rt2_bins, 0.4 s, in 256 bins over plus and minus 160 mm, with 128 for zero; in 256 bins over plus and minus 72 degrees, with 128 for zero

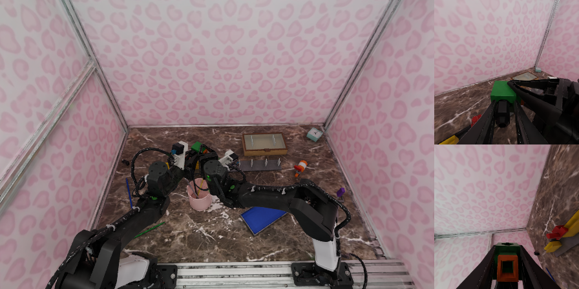R 387 109 233, 95 29 -11, -12 3 -99, 38. L 363 145 240, 84 -54 -8, -54 -84 6, 31. Camera -117 58 883, 63 0 -77, -1 -100 -1

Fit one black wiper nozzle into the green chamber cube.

0 144 119 127 128 128 129 191 107 140 132 128 128 128 170
